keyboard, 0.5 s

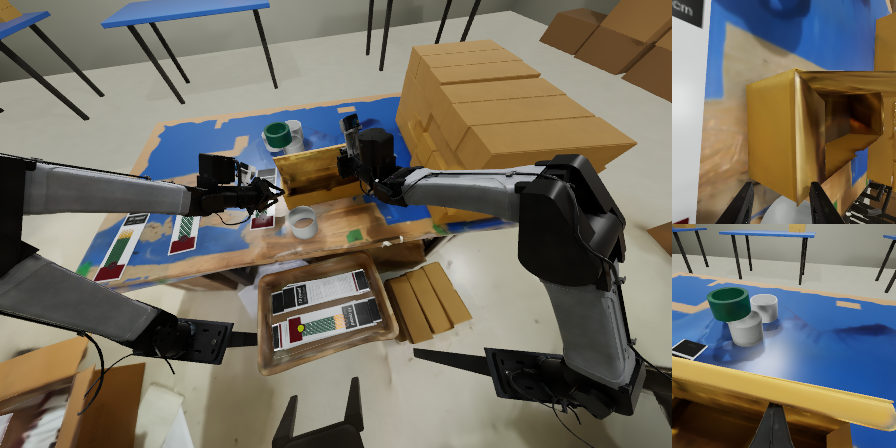R 4 370 483, -44 25 86, 89 0 45, 0. L -206 460 393, 55 64 54, 69 -71 14, 42. Camera 528, -4 85 52, 100 4 0

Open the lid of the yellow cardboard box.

R> a9 f2 w44 L> f3 s4 k1 e1 l1 x1
